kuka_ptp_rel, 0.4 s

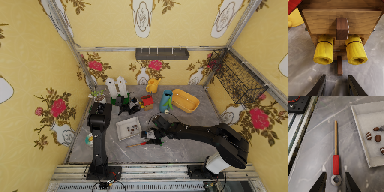R joints 51 97 51 -13 -32 -39, 171 44 61, -13 68 -73, 99 17 -2, 29. L joints -7 129 71 11 53 42, 463 113 15, 30 -85 -44, -94 -33 0, 35. Camera -59 61 802, 64 0 -77, -1 -100 -1

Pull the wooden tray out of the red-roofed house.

R: GRIP(29.5)
L: PTP_REL {A1 -1.44, A2 0.77, A3 1.00, A4 1.08, A5 -0.93, A6 -1.70}
L: GRIP(35.5)
